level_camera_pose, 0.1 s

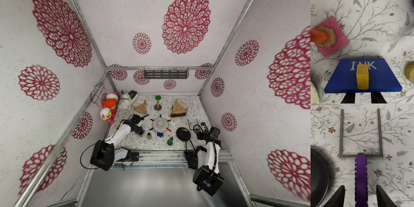R 420 826 312, 1 81 58, 100 0 -2, 45. L -166 833 353, 14 96 25, 88 0 -48, 23. Camera 897, 0 77 64, 100 1 0
R605707328501581558600500498045 L459708338514596525588500452023

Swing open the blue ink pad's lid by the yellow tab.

R605707328501581558600500498046 L460706341516594530588500452024
